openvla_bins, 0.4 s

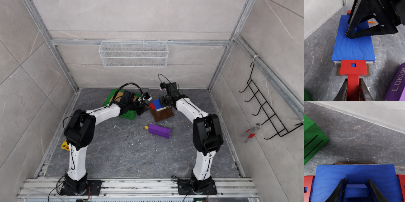R 79 -3 964, -26 0 96, 92 -30 25, 33. L -22 44 949, 77 10 63, 39 70 -59, 15. Camera 877, 1 -65 -76

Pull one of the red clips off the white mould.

128 128 128 128 128 127 91 123 131 126 128 128 128 23
